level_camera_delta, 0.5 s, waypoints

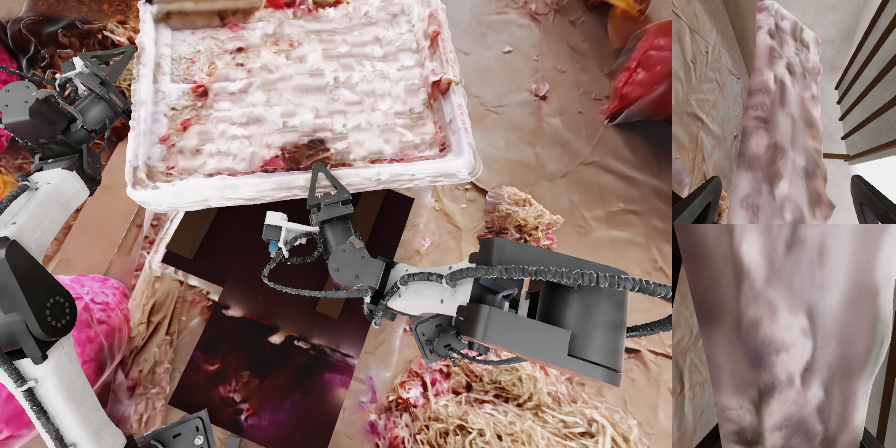R -8 515 214, -28 3 96, -2 -100 2, 64. L -334 518 418, 59 4 81, -1 -100 6, 94. Camera 1015, 4 97 25, 100 -4 0

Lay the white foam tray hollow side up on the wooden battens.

R500500500500500500459 L514500517501502500500
